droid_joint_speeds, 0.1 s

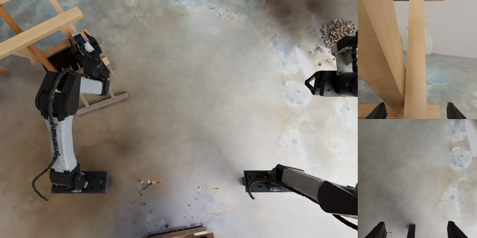R joints -13 76 97 -82 -7 -11, 276 -423 616, 50 1 -87, 0 -100 -1, 66. L joints -9 141 74 82 -43 11, 577 409 440, 80 57 19, 58 -81 0, 65. Camera 0 -2 1138, 30 -1 -95, 0 -100 1

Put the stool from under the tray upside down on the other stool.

[0.00, 0.00, 0.00, 0.00, 0.00, 0.00, 0.30, 0.00, 0.18, -0.08, -0.30, -0.04, -0.23, 0.30]
